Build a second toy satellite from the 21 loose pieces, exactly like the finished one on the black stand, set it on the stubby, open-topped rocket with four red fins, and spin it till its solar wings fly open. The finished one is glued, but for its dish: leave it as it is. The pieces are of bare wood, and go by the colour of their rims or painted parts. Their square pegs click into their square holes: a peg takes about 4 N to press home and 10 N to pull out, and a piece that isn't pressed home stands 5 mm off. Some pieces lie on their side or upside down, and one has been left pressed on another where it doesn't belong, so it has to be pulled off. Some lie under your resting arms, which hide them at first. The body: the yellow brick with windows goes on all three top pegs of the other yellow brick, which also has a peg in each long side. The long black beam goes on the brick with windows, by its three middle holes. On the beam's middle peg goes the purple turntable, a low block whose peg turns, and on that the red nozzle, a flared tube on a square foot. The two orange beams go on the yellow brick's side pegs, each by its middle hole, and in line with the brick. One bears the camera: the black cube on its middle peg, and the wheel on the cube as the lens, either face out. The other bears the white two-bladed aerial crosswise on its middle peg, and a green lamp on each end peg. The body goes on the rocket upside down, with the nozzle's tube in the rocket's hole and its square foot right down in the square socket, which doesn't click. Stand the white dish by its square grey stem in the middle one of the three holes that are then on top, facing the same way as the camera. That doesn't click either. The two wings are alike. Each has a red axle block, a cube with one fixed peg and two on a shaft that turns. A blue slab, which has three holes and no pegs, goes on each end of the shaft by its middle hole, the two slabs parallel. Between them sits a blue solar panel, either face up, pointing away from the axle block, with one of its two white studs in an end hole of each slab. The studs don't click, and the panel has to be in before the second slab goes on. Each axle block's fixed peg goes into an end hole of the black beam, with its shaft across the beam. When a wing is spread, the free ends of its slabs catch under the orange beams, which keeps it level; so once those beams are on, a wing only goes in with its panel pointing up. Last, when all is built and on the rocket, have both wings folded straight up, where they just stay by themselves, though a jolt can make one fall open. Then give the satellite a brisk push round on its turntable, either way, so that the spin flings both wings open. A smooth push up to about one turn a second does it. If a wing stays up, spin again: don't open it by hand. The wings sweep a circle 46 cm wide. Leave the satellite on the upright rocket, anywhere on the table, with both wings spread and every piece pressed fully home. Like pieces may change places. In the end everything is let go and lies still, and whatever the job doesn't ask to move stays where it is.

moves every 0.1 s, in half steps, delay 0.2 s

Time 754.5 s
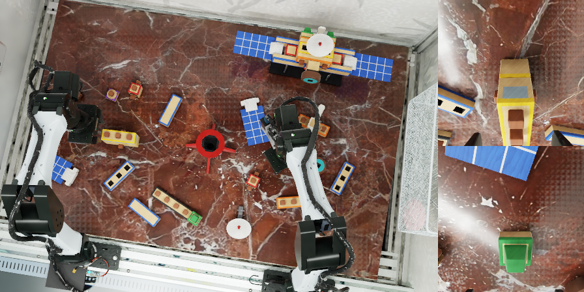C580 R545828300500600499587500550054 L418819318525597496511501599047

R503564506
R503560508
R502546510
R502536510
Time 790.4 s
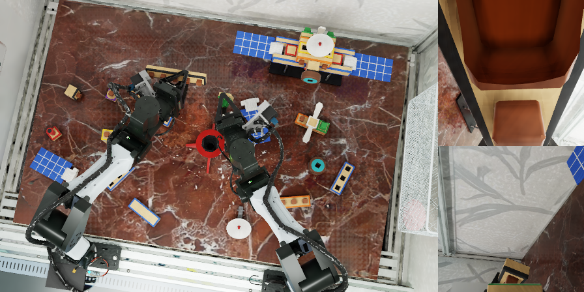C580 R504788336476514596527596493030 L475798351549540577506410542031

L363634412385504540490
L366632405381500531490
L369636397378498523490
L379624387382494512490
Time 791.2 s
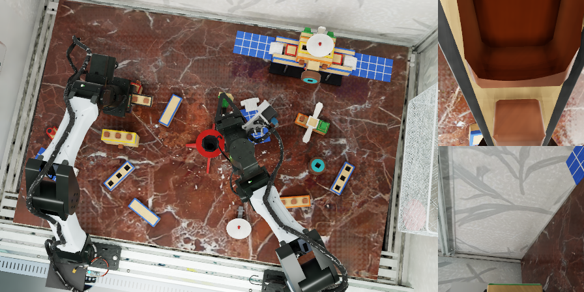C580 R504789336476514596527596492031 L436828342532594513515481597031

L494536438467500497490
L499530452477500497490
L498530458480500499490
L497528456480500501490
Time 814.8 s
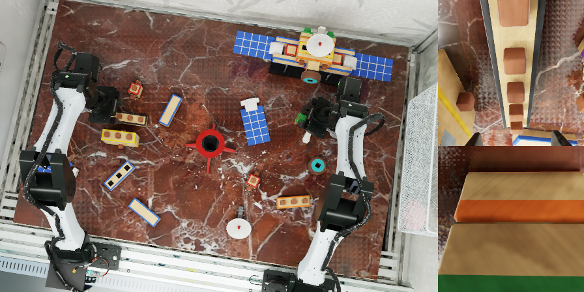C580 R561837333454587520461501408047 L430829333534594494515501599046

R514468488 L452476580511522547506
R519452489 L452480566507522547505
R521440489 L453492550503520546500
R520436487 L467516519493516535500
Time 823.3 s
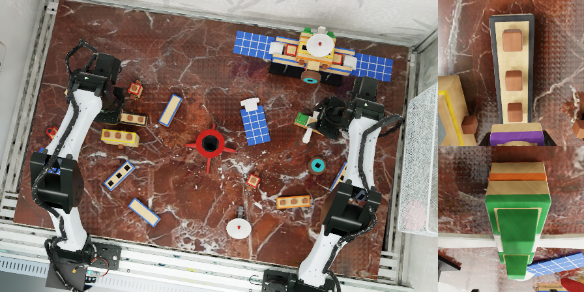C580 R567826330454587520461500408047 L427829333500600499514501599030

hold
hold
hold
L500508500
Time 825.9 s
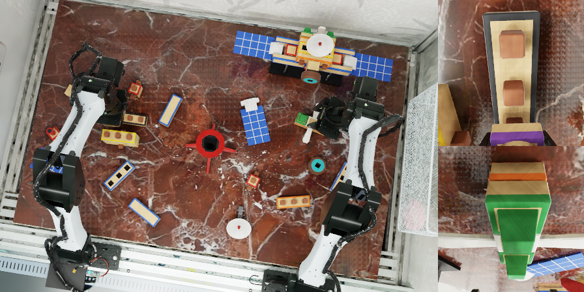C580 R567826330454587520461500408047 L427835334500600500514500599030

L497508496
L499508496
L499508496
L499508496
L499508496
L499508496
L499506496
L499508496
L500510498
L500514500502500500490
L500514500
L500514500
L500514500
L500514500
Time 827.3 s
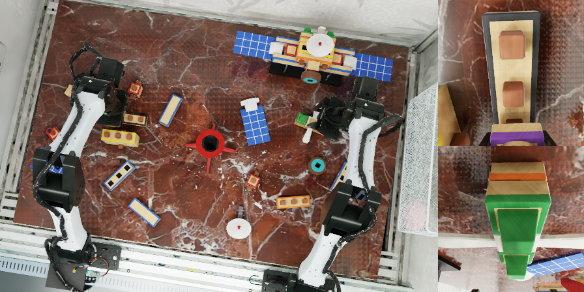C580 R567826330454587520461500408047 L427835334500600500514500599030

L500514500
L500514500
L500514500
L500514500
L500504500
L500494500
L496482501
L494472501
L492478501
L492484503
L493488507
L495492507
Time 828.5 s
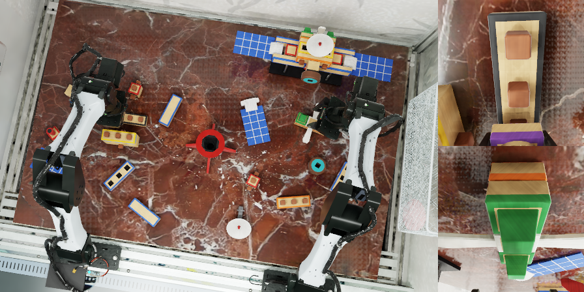C580 R567826330454587520461501408047 L427835333500600499514501599030

L495492507
L495492507
L495492507
L495492507
L497492507
L497492507
L497492507
L497492507
L497492507
L499492506
L501492506
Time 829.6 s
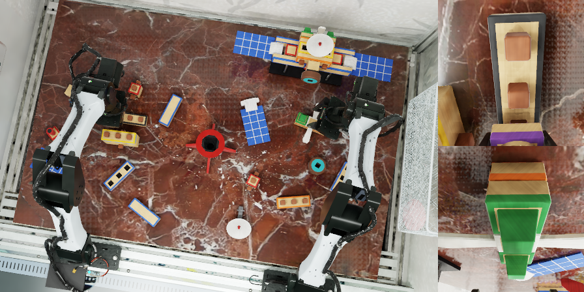C580 R567826330454587520461501408047 L426835333500600499514501599030

L503494504
L502496502
hold
hold
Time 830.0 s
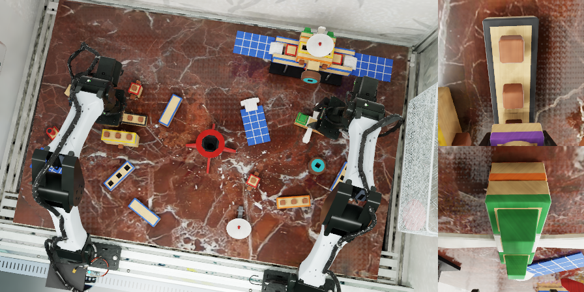C580 R567826330454587520461501408047 L426834334500600500514500599030

L502502498498500502490
L501506496
L499508496
L497512494494498503490
L497512494
L497510494
L497508492
L497506492
L497506494
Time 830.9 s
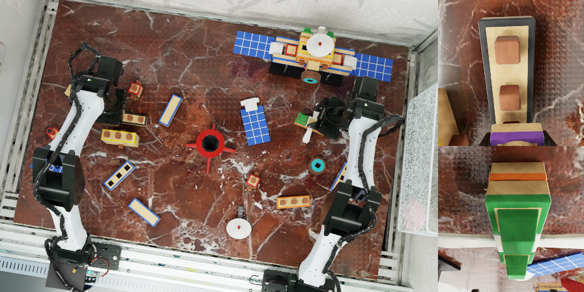C580 R567826330454587520461501408047 L426835334500600500514500599030

L497504496
L497504496
L499504496
L499504496
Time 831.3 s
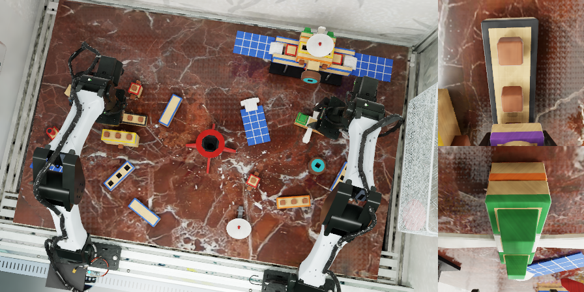C580 R567826330454587520461501408047 L426835334499600499514501599030

L499504496
L499504496
L497504496
L497504496
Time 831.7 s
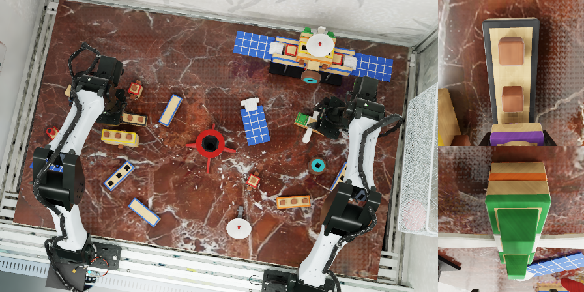C580 R567826330454587520461501408047 L426835334499600499513501599030

L499504496
L499504496
L499504496
L499504496
L499504496
L499504496
L498506498500500500490
L498510500502500500490
L500510500
L500510500
L500510500
L500510500
L500510500
L500510500
L500510500
L500510500
L502500500
L504492499
L504482499
L506474499502502500490
L506480497
L506486501
L509490507505502495490
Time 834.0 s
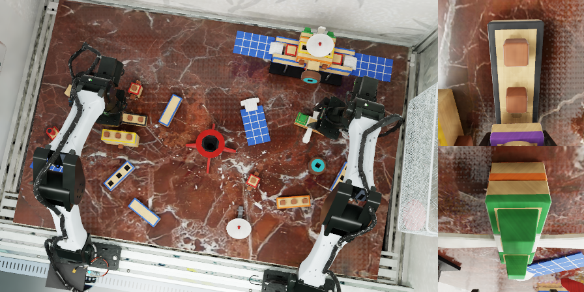C580 R567826330454587520461501408047 L426835333497600498513503599030

L509494507505502495490
L509494507505502495490
L509494507505502495490
L509494507505502495490
L509494507505502495490
L509494507505502495490
L509494507505502495490
L509494507505502495490
L509494507505502495490
L503490504504500497490
L498486502502500500490
L501472506506500497490
L504460510509500495490
L504458510509500495490
L504454510511500494490
L505466509509500495490
L505478509507500495490
L505488507505500495490
L505496507505500495490
L505496507505500495490
L505494509505500495490
L505494509505500495490
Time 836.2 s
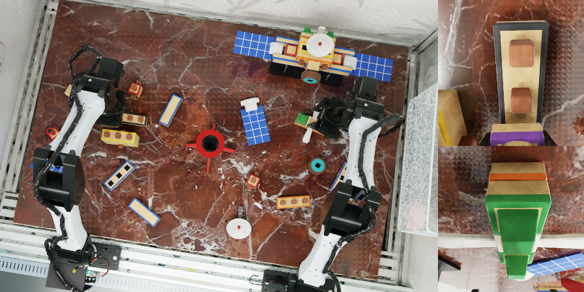C580 R567826330454587520461501408047 L425835333497600498513503599030

L505494509505500495490
L505494509505500495490
L505494509505500495490
L505494509505500495490
L505494509505500495490
L505488505504502497490
L506482501502502500490
L509478503
L511476506506502497490
L511482506506502497490
L509486509506502497490
L507490509506502497490
L507494509506502497490
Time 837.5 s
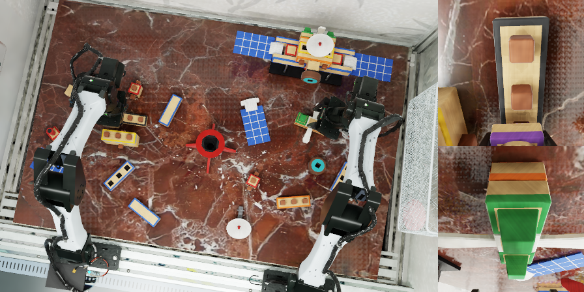C580 R567826330454587520461501408047 L426835333497600498514502599030

L507494507
L507494507
L507492507
L507492507
L507494507
L507494507
L505494507
L505494505
L505492503
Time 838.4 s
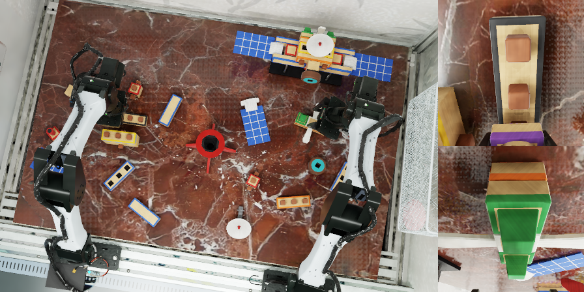C580 R567826330454587520461501408047 L426835333498600499514501599030

L503490504
L502490502
L502490502
L502490502
L502490502
L502490502
L500490502
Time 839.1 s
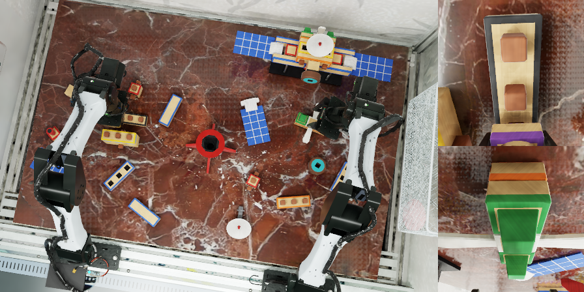C580 R567826330454587520461501408047 L427835333498600500514501599030

L500490502
L500490502
L500494502
hold
hold
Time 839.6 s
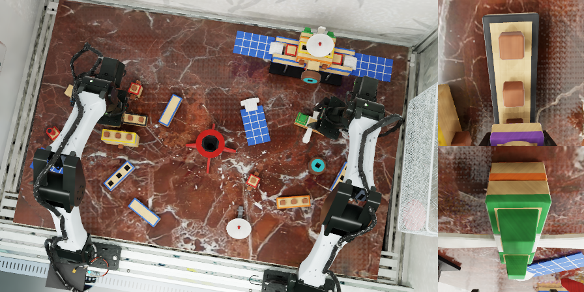C580 R567826330454587520461501408047 L427834334499600501515500599030

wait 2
L498504500
L498508498498500500490
L500510498
L500512498496500501490
L500512498
L500512498
L499514496
L499514496
L499514496
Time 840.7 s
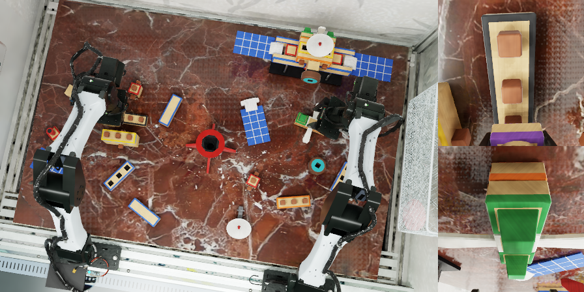C580 R567826330454587520461501408047 L427834334499600500515500599030

L497514496
L499514496
L497512496
L498510498
L500506498
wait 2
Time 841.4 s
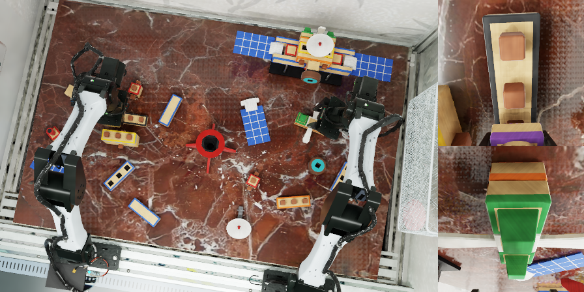C580 R567826330454587520461501408047 L427835333498600499515501599030

hold
hold
hold
hold
hold
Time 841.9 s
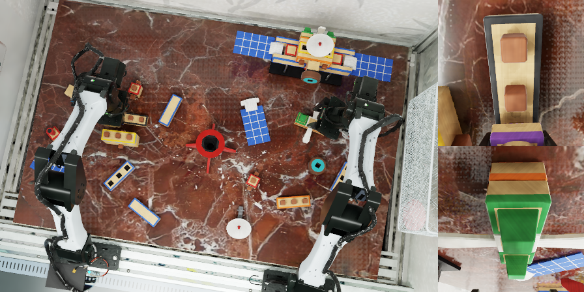C580 R567826330454587520461501408047 L427835333498600499515502599030

L498502502
L500506502504498499490
L497518496500498500490
L496530490496498501490
L496534484492498501490
L494546477486498504490
L493554471484498504490
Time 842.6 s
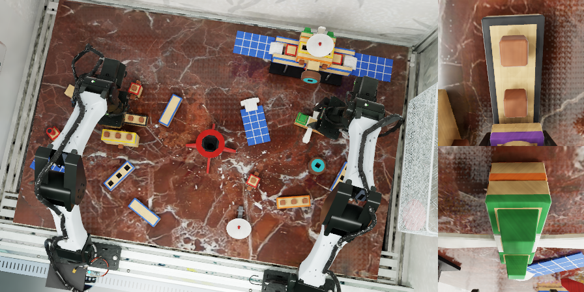C580 R567826330454587520461501408047 L427837333499600499515501599030

L492560463481500505490
L492560463481500505490
L493560465481500505490
L494544475486498504490
L496528484492498501490
L497512494498498500490
L499496504504500499490
L501496504
L499498504
L499498504
L499498504
L501496504
L499498504
L499498504
L501498504
L503472495500498498490
L506446489497496496490
L506404475
L509362464
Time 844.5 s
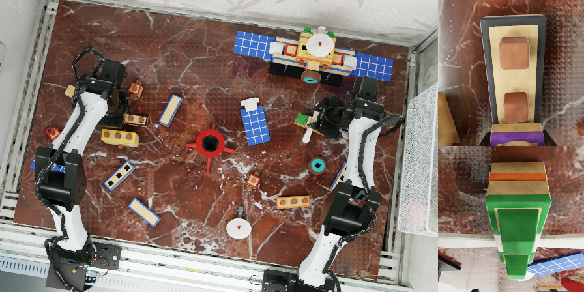C580 R567826330454587520461501408047 L427837333499600498515502599030

L511338438500496500490
L516334410500494502490
L519372388496494503490
L518410382494492503490
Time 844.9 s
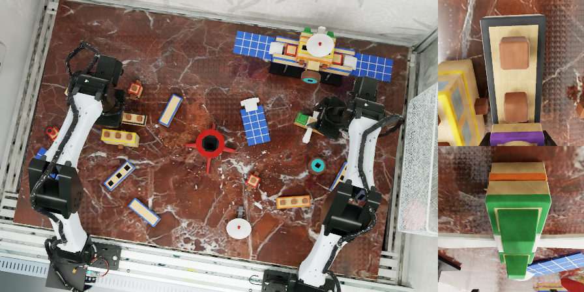C580 R567826330454587520461501408047 L429818328501600501515499599030

L513460401490492504490
L510494422490492504490
L507510454492492503490
L506510475496492503490
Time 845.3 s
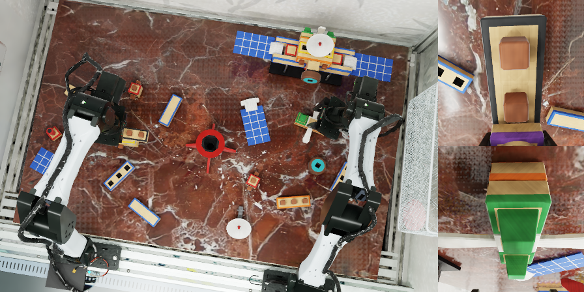C580 R567826330454587520461501408047 L433809314500600500515500599030

L505496493502494502490
L504490497504494499490
L501488496
L501486494
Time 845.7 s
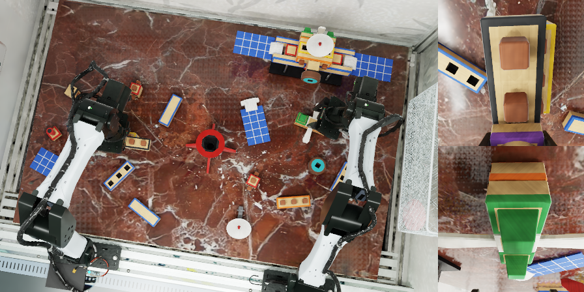C580 R567826330454587520461501408047 L434812311499600497513503599030

L501484494
L501484494
L499484494
L499488494
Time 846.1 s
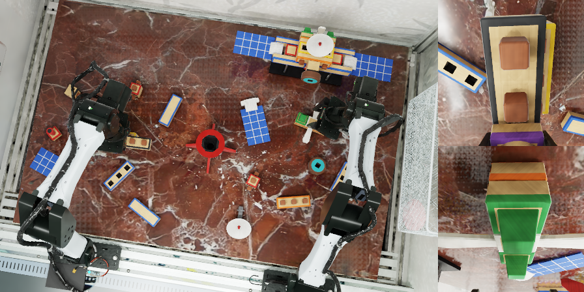C580 R567826330454587520461501408047 L434812311499600498512502599030

L497492494
L497496496
hold
hold
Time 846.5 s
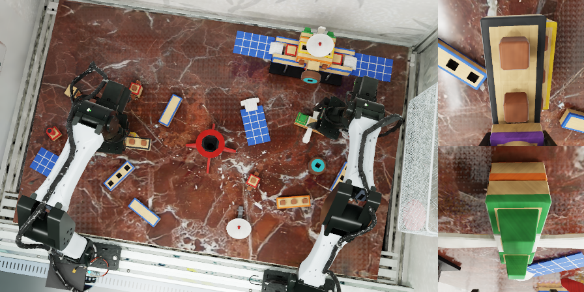C580 R567826330454587520461501408047 L434811310500600498511502599030

L501498504
L501498504
L501498504
hold
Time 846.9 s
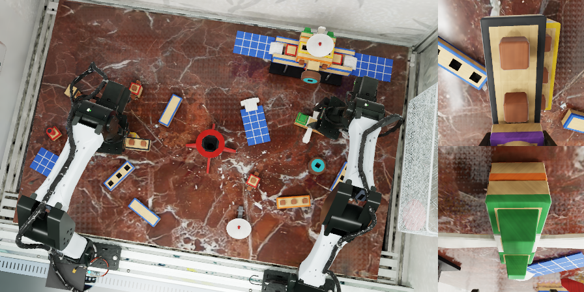C580 R567826330454587520461501408047 L434810310499600498511502599030

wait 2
L487492496500500502490
L476484490501500504490
L468486489
L464492489
L467506493
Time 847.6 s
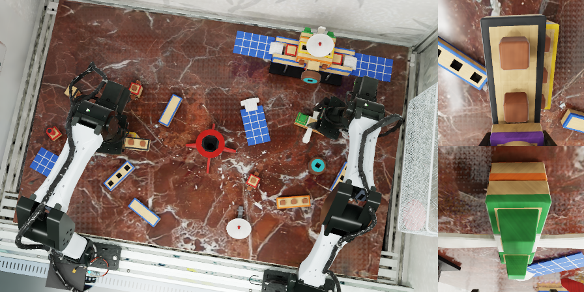C580 R567826330454587520461501408047 L433809309499600499511501599030

L473522494
L483524495
L490518498
L492512501
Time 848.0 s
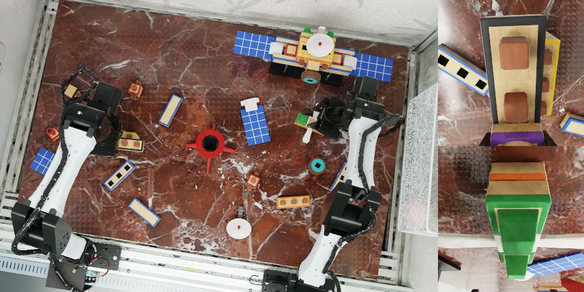C580 R567826330454587520461501408047 L429809308498600499510502599030

L492512501
L492512501
L492512501
L492510501
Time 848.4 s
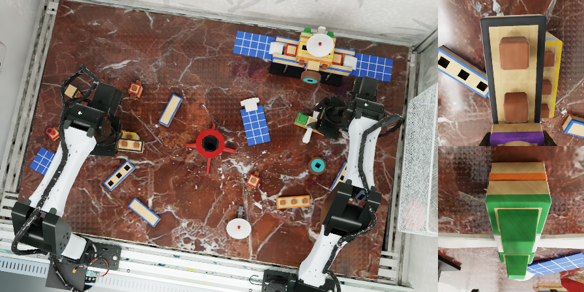C580 R567826330454587520461501408047 L429809309498600499511501599030

L496504503
hold
hold
hold
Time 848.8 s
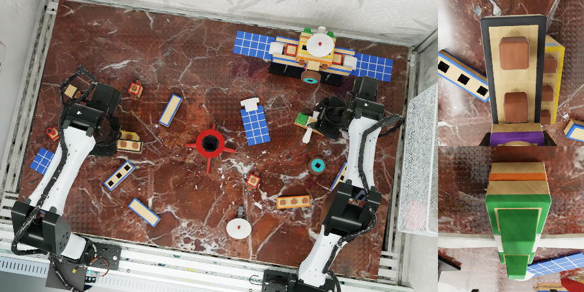C580 R567826330454587520461501408047 L428810309498600499511502599030

hold
L502506510
L503512522
L503520534
L505526544
L507530545
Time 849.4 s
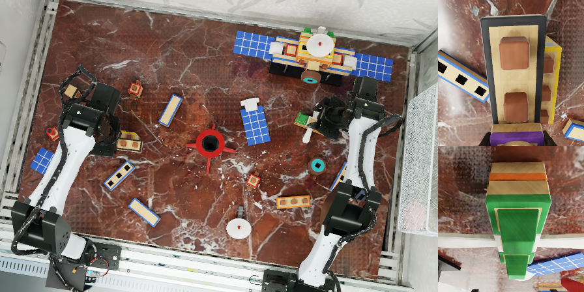C580 R567826330454587520461501408047 L428811310498600499511501599030

L506528540
L507526529
L506524523
L505522517
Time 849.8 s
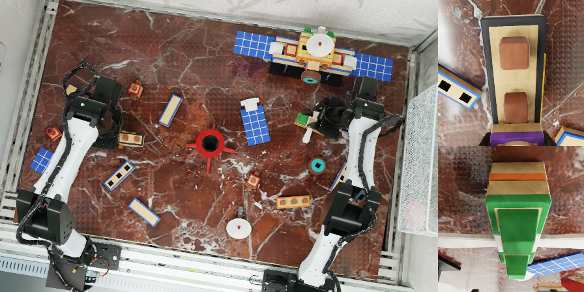C580 R567826330454587520461501408047 L428815314498600498511502599030

L504522514
L501520508
L501520504
L500520502
